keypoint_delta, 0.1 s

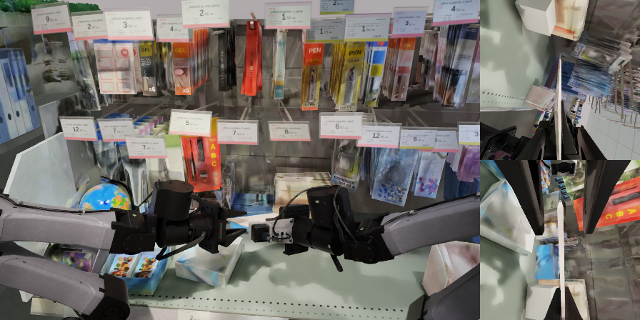R 72 431 685, -60 26 75, 3 -94 35, 2. L 2 419 665, 81 22 55, 3 -94 33, 35. Camera 642, 0 38 93, 100 0 0

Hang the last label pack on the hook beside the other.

R500500500500495502500504499 L500503501501492502502500499
